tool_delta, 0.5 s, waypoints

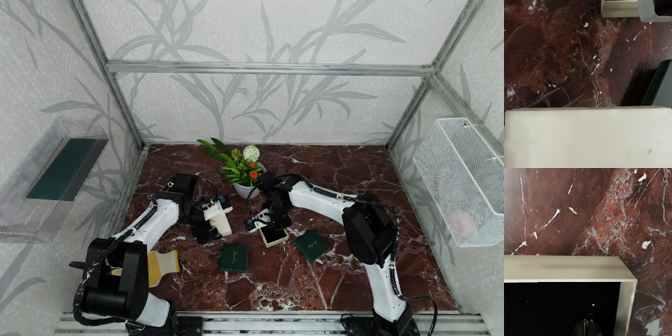R 80 850 436, -14 99 3, -40 -9 91, 3. L -114 789 404, 48 86 18, 37 -1 -93, 87. Camera 885, 1 77 63, 100 -1 0

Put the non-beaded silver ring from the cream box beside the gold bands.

R507504454500502500497 L500499500501500500498
